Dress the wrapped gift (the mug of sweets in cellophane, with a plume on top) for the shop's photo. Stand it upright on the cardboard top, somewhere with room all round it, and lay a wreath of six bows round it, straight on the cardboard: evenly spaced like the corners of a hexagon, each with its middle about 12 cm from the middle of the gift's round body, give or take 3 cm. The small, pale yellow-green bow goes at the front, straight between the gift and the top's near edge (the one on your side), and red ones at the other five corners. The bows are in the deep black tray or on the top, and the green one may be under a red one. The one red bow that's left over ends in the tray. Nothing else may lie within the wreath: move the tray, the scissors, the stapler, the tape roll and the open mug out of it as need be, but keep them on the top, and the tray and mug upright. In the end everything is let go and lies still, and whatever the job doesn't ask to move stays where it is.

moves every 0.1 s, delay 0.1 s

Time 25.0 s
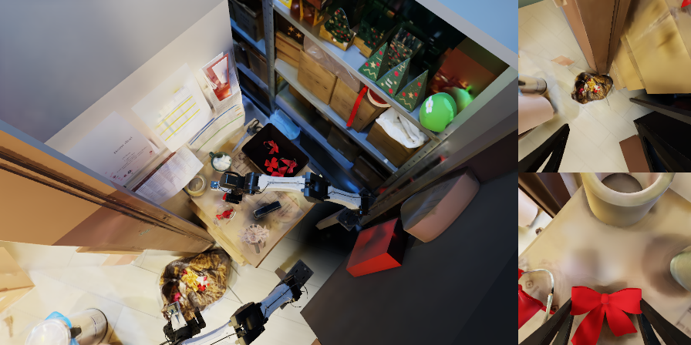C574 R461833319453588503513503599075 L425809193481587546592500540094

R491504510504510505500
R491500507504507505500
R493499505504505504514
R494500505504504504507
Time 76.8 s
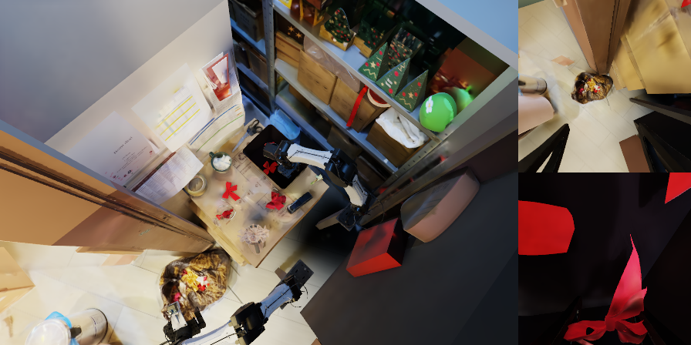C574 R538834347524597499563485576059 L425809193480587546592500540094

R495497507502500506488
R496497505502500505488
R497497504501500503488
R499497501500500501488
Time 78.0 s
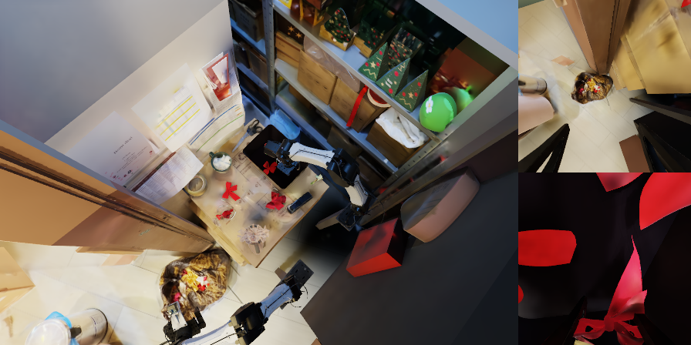C574 R536834349519598501564487575049 L425809193480587546592500540094

hold
hold
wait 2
R499490500
R498480500
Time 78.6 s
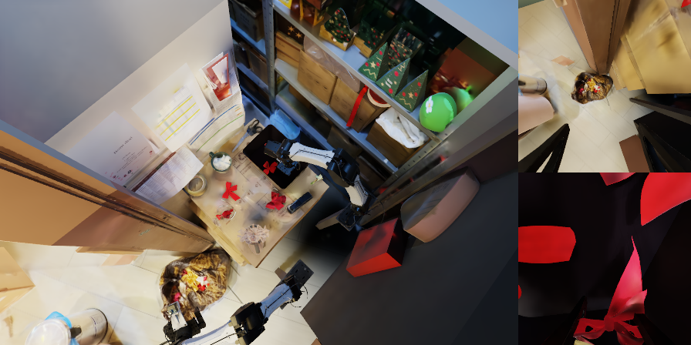C574 R536833349519598501564487575049 L425809193480587546592500540094

R495462501
R492447501
R494449499
R499459496
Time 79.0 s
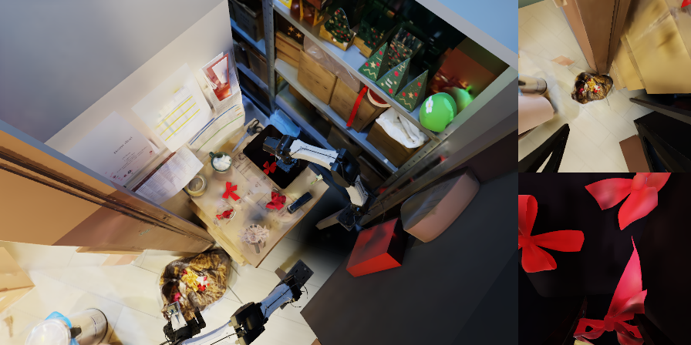C574 R533822351517599502565488575049 L425809193480587546592500540094

R505478493498500496500
R506492493498500496500
R504500494499500497500
R501502496
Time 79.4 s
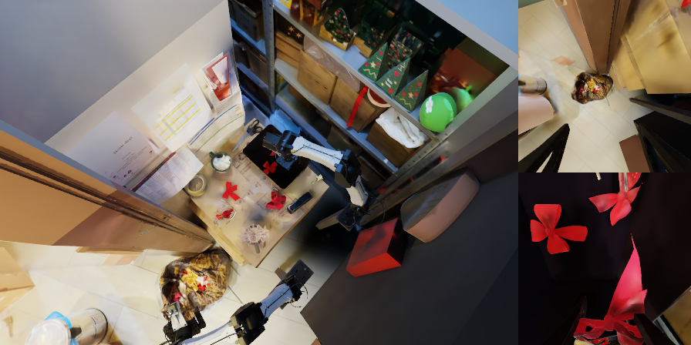C574 R534814350518598502564487575049 L425809193480587546592500540094

R499502497
R499502497
R500502498
hold
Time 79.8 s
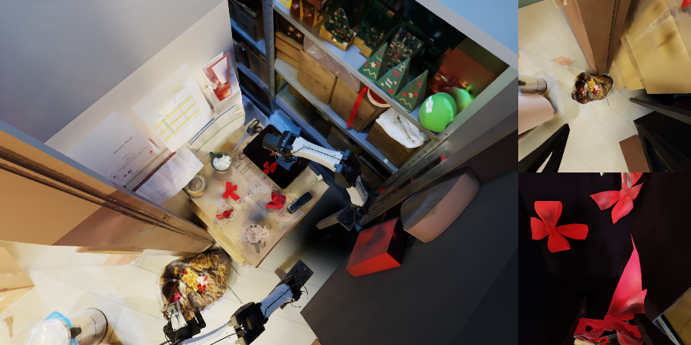C574 R534814349518598501564487576049 L425809193480587546592500540094

hold
hold
hold
hold
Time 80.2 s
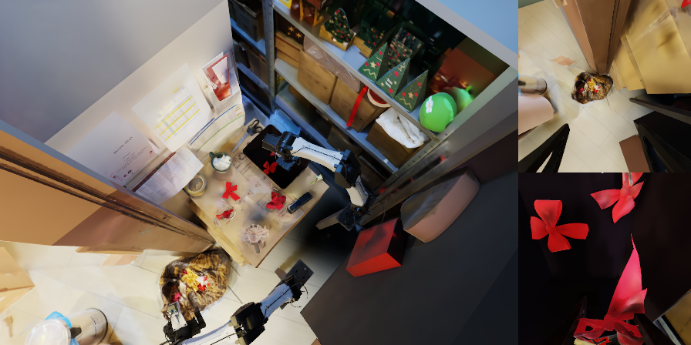C574 R534814349518598501564487575049 L425809193480587546592500540094

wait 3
R499486500501496501500
R498472499502491503500
R496452490505478507500
R493436482508467511500
R490440462509457511500
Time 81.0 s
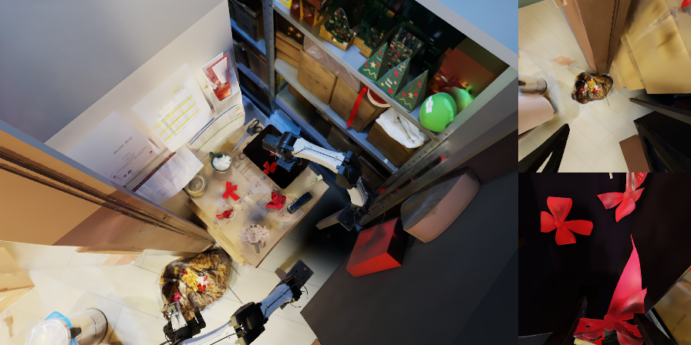C574 R533808347516599505557487581049 L425809193480587546592500540094

R487453449509452510500
R479475440507450505500
R471490438505451502500
R453507450505454500500
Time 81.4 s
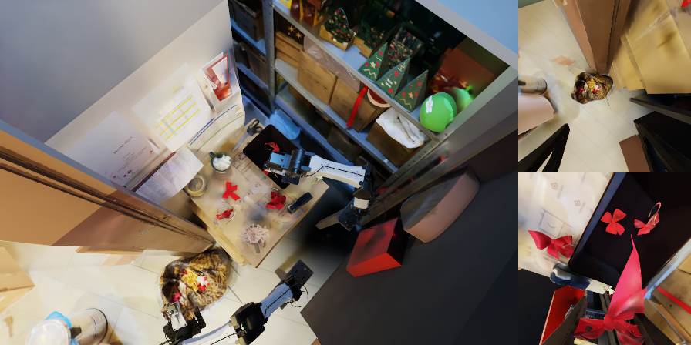C574 R529793328500599516514484598049 L425809193480587546592500540094

R441518461505456499500
R430532485505459497500
R426543503505460495500
R433550522504462493500
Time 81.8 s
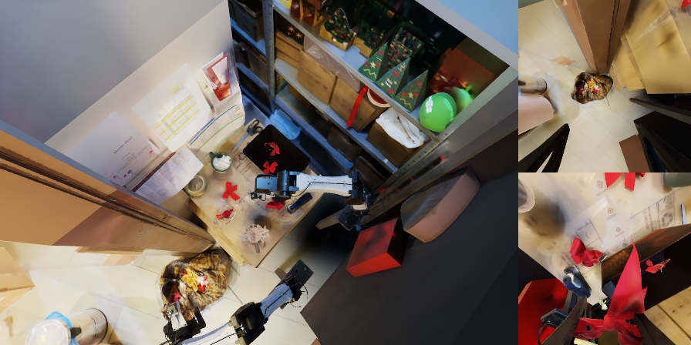C574 R513799315496598517470482594049 L425809193480587546592500540094

R441553533503463493500
R461557540502466493500
R476560540501468492500
R489556528500474494500
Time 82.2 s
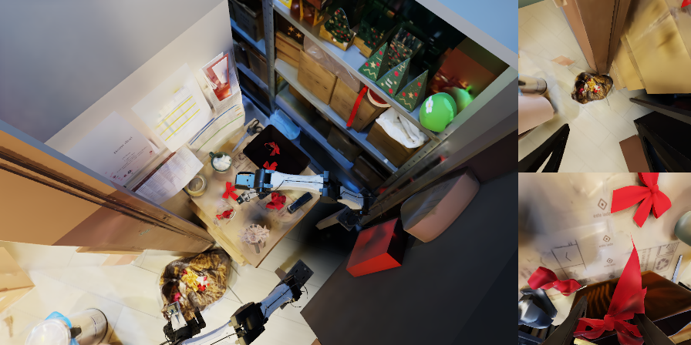C574 R498816323499598518440485578049 L425809193480587546592500540094

R493553517500480496500
R495544508499487498500
R491533505499492501500
R489521504500495502500
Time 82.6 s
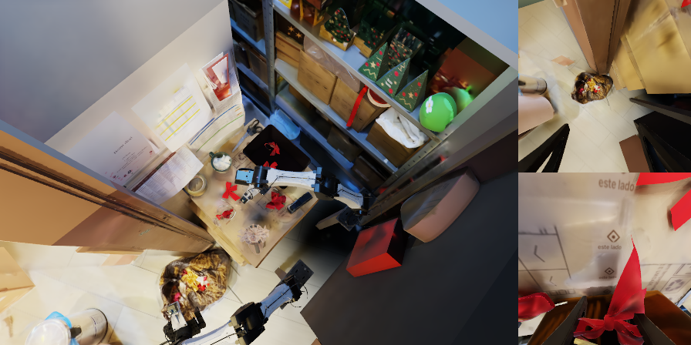C574 R498829329502598518427489567049 L425809193480587546592500540094

R492516503500497502500
R494514503499498501514
R497514503499498499507
R497512502499498499520
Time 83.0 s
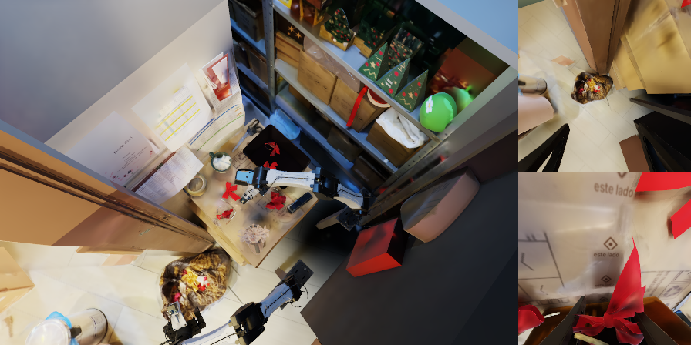C574 R497831329499598518426487566054 L425809193480587546592500540094

R497511502499498499514
R497510501499499500510
R498506501
R498502502
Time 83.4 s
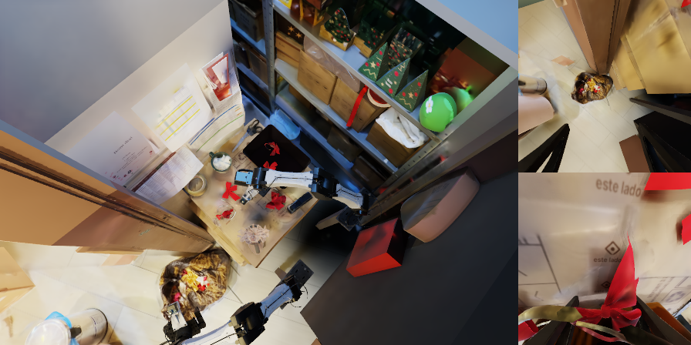C574 R496834329499598518424488564069 L425809193480587546592500540094

hold
hold
hold
R501501499
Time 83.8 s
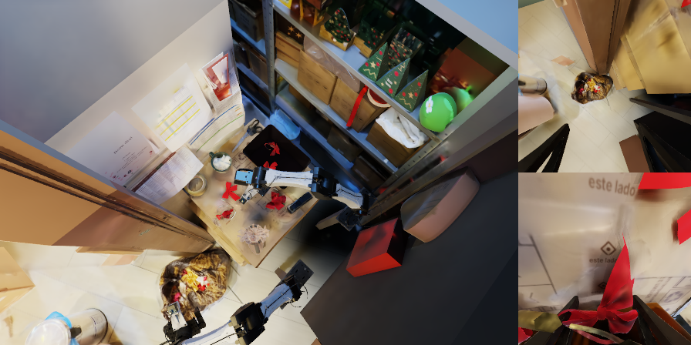C574 R496834330499598518425487564069 L425809193480587546592500540094

R501501498
R501501499
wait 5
R501489498
R501476496
R501449493
R500426490499500502500
